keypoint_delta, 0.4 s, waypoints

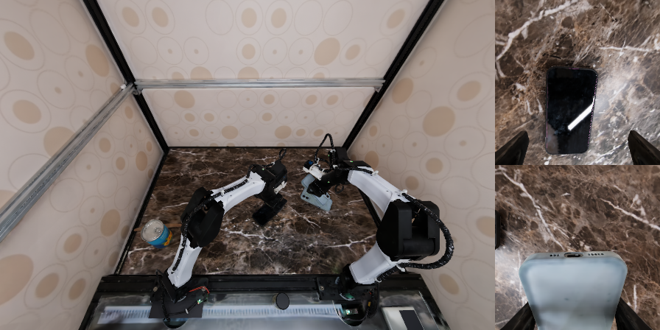R 315 684 446, -25 92 31, 72 -3 69, 74. L 112 713 373, 26 96 7, 71 -14 -69, 93. Camera 798, 0 77 64, 100 -1 0

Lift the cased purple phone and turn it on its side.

R515528527602516442521523403 L507519494432523467438495488
